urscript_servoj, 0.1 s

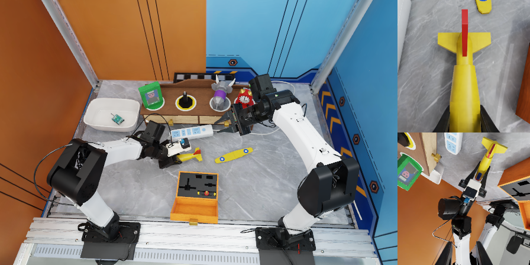R joints 18 94 88 -60 -49 86, 305 -67 253, 1 80 -60, -83 -33 -46, 27. L joints -25 97 46 -12 26 44, 289 90 32, 18 -56 -81, -96 -27 -2, 31. Camera -134 -26 905, 54 4 -84, 4 -100 -2
servoj([0.3136, 1.6426, 1.5357, -1.0420, -0.8586, 1.4994]) # right
rq_move(181) # right
servoj([-0.4408, 1.6856, 0.8061, -0.2172, 0.4524, 0.7685]) # left
rq_move(171) # left

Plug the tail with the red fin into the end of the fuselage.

servoj([-0.4392, 1.7158, 0.7818, -0.1987, 0.4593, 0.7669]) # left
rq_move(255) # left
